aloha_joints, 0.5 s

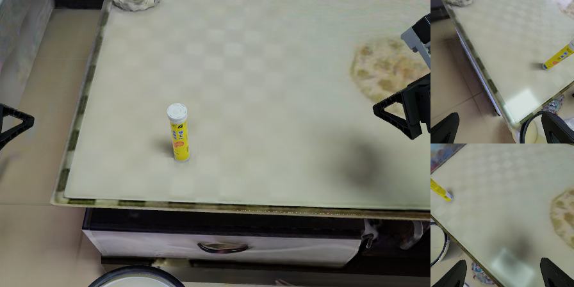R joints 20 73 72 -45 -17 -8, 315 -265 210, 53 50 -68, 61 -79 -11, 81. L joints -5 64 58 -41 26 12, 304 334 177, 59 -48 -65, -51 -85 16, 92. Camera -120 0 718, 57 1 -82, 2 -100 0
[-0.080, 1.118, 1.017, -0.709, 0.447, 0.210, 1.00, 0.347, 1.273, 1.261, -0.781, -0.295, -0.137, 0.88]

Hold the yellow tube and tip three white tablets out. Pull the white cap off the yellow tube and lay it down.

[-0.205, 1.145, 0.836, -0.344, 0.595, 0.226, 1.00, 0.503, 1.416, 1.204, -0.480, -0.424, -0.168, 0.82]
